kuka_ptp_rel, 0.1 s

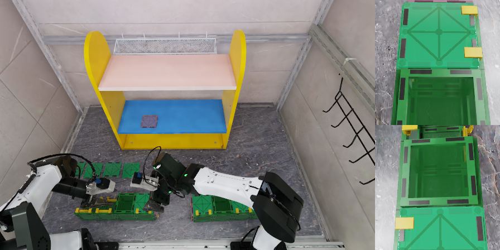R joints 58 95 63 -20 -25 -19, 163 95 144, -5 70 -71, 100 -2 -9, 92. L joints 16 75 45 -77 45 114, 163 227 140, 0 -75 -66, -100 1 -1, 47. Camera -123 -52 888, 64 0 -77, -1 -100 -1

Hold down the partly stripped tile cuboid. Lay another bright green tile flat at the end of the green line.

R: GRIP(93.2)
L: PTP_REL {A1 0.08, A2 0.10, A3 0.11, A4 -0.14, A5 -0.07, A6 0.15}
